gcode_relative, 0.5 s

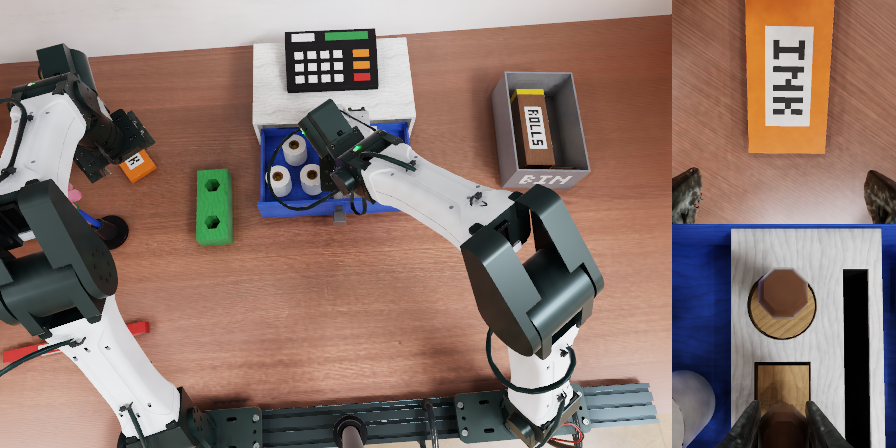R 420 -17 65, 45 -2 -89, -2 -100 1, 21. L 468 384 74, 20 11 -97, 56 -83 2, 74. Camera 72 30 786, 32 -2 -95, -7 -100 0

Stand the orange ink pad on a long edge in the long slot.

T1 G91 G1 X-3.4 Y-3.3 Z21.1 A0.7 B-1.2 C0.7 S30.8
T2 G91 G1 X5.0 Y2.4 Z-44.1 A-0.6 B2.3 C0.0 S75.5
